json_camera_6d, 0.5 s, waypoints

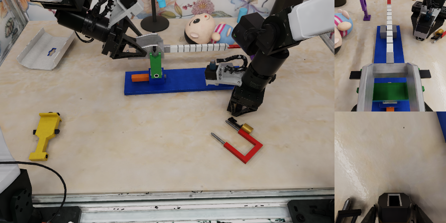R 187 -15 611, -15 57 81, 37 -72 58, 46. L -67 -168 586, 86 28 42, 6 78 -63, 56. Camera 481, -1 -63 -77
{"right": {"position": [0.187, -0.015, 0.611], "rotation": [-0.915, -0.390, 0.105, 0.375, -0.722, 0.582], "gripper": 0.046}, "left": {"position": [-0.067, -0.168, 0.586], "rotation": [0.501, -0.569, -0.652, 0.061, 0.775, -0.629], "gripper": 0.056}}

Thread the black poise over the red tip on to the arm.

{"right": {"position": [0.187, -0.015, 0.611], "rotation": [-0.916, -0.388, 0.102, 0.371, -0.723, 0.583], "gripper": 0.045}, "left": {"position": [-0.065, -0.157, 0.600], "rotation": [0.511, -0.574, -0.639, 0.081, 0.773, -0.629], "gripper": 0.041}}
